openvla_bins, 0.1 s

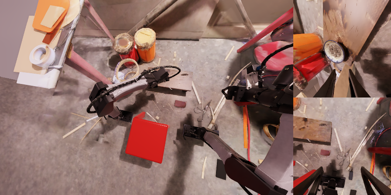R 436 -32 432, 15 -22 96, 99 1 -15, 87. L 47 -140 677, 6 -28 96, 12 95 27, 30. Camera 730, -11 -19 -98

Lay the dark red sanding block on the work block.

123 130 136 124 128 118 236 121 127 120 127 131 119 82
